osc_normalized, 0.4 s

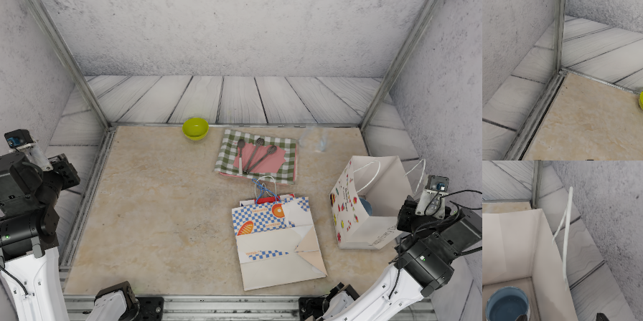R 201 -464 347, 82 -38 -42, -32 -92 21, 44. L 265 406 421, 86 32 -40, 37 -92 7, 25. Camera -102 -17 959, 57 -1 -82, 0 -100 1

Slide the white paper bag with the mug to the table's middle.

[0.000, 0.000, 0.001, 0.000, 0.000, 0.000, 0.04, -0.027, 0.118, -0.001, 0.062, -0.036, 0.048, 0.44]
